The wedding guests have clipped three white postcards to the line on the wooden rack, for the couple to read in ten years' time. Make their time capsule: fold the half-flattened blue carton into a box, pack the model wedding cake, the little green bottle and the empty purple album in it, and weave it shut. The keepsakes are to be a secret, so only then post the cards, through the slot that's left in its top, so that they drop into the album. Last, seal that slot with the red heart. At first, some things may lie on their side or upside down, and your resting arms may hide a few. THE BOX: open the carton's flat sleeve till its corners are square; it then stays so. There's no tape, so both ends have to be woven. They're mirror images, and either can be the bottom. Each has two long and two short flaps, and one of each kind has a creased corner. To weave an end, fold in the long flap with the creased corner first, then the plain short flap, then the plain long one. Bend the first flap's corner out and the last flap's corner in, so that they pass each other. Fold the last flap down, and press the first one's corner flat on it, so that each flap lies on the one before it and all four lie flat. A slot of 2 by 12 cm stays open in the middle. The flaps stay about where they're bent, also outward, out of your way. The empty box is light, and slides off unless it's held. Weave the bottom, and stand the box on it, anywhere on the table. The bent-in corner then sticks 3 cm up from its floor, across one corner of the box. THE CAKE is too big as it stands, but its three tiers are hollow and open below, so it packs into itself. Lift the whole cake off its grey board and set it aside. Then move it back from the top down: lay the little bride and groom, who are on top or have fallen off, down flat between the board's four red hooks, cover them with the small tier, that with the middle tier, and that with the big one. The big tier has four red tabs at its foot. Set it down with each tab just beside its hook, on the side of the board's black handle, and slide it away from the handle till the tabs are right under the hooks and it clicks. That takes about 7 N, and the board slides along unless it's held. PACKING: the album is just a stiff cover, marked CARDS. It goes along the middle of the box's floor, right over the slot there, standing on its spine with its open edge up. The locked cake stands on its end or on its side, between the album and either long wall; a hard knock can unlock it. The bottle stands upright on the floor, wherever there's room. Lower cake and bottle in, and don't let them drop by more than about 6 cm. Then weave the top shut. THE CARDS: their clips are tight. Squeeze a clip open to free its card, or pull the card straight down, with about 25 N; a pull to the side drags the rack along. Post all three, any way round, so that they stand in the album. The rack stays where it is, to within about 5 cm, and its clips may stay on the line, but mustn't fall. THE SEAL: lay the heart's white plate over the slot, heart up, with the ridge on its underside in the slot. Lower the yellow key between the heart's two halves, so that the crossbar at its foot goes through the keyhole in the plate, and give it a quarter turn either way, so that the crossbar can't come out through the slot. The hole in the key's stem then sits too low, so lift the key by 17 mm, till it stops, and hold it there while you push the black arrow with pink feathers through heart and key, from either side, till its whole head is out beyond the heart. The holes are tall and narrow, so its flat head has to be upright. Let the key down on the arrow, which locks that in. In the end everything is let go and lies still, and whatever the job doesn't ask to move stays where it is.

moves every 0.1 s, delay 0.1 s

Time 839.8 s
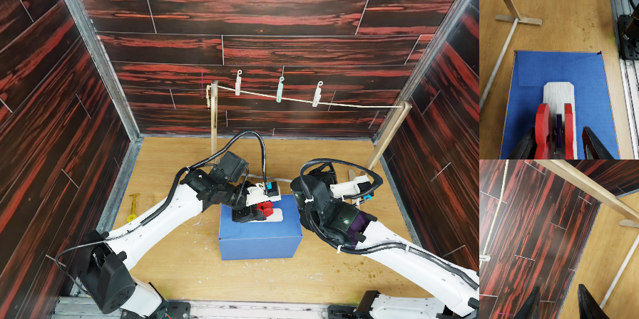C552 R565641356544515589534588468040 L520669336569572507505505400047

L492498494497501503500
L483494488494502505500
L472484491494499505500
L463479496495495504500
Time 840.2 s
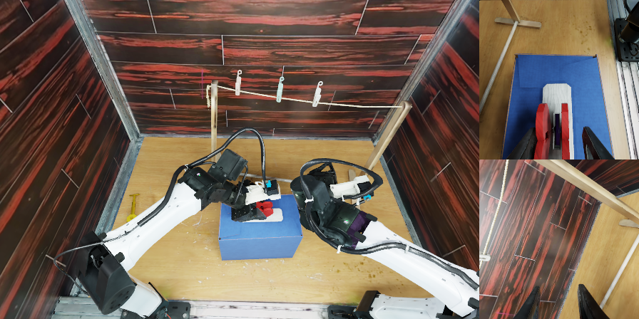C552 R565641356544515589534588468040 L518665335568573505505502400047

L455487501494490505500
L452498503493487506500
L461508501493490507500
L462517502491489507500
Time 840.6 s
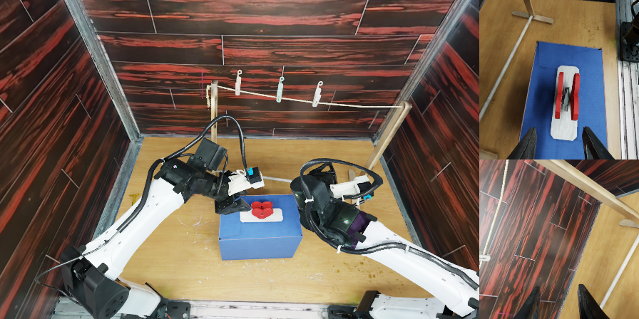C552 R565641356544515589534588468040 L505659339566574513518500402047

L460523502490487508500
L458525503490486508500
L456527502489485509500
L456528503489485509500
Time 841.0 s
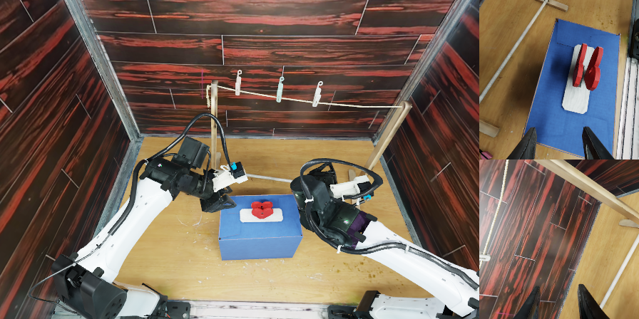C552 R565641356544515589534588468040 L494662341562577517531496405047

L458528503489485509500
L457530503488484509494
L456531503488483509494
L458529502489484509500
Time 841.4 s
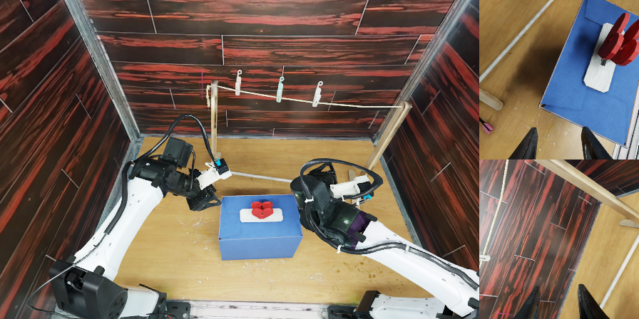C552 R565641356544515589534588468040 L482667346555581521546491412042

L457530502488484509500
L457531502488483509500
L459531502488484509500
L458535501486484509494
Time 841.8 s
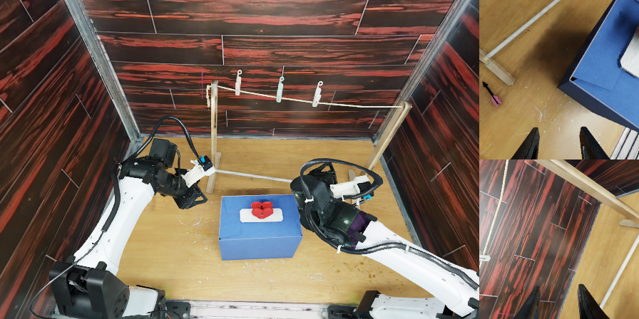C552 R565641356544515589534588468040 L470671349547584526561489422042

L457536502486483509495
L459537501485484508500
L458538501485483508500
L457536501485483508500
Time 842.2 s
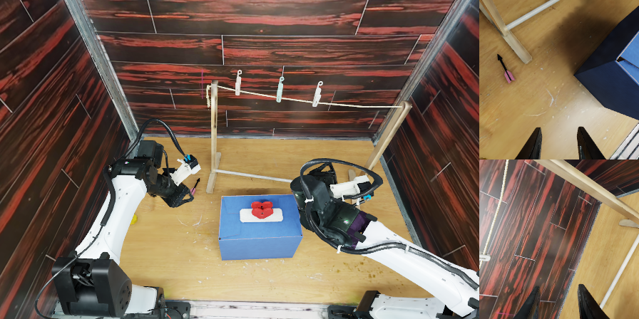C552 R565641356544515589534588468040 L459677352539588527574488434037

L459535501486484508500
L458535501486483508500
L457535501485483508500
L459534500486483507500
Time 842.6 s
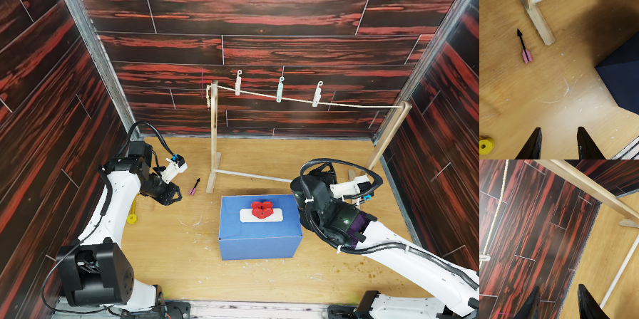C552 R565641356544515589534588468040 L447683356530592525585487448037

L457533500486483507500
L457530501487482507500
L459528501487483507500
L457527502487483507500
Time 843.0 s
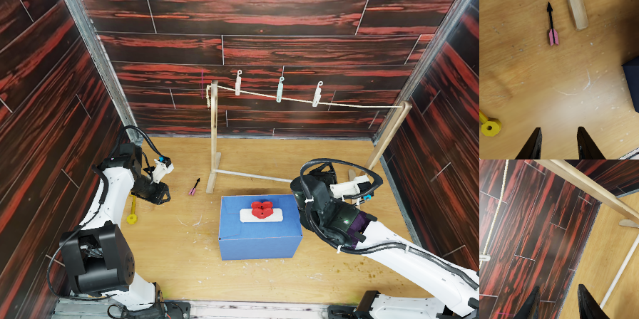C552 R565641356544515589534588468040 L436690358522595521593487465037

L456527502487482508500
L458525500487483507500
L457527499486483507500
L456527499486482507500
